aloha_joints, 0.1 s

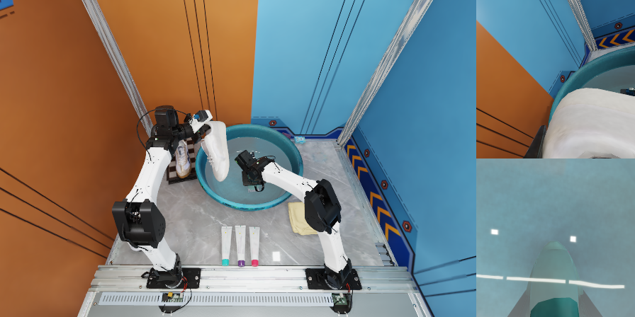R joints 42 123 105 -51 18 33, 401 -7 87, 45 0 -89, 9 -99 5, 44. L joints -1 96 98 -16 50 45, 476 169 374, 60 -78 -20, -74 -43 -52, 16. Camera -124 57 882, 64 1 -77, 1 -100 0
[-0.016, 1.683, 1.711, -0.287, 0.878, 0.786, 0.17, 0.741, 2.140, 1.833, -0.887, 0.310, 0.577, 0.47]

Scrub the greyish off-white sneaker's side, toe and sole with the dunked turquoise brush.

[-0.016, 1.683, 1.711, -0.287, 0.878, 0.786, 0.00, 0.707, 2.038, 1.907, -0.935, 0.218, 0.383, 0.36]
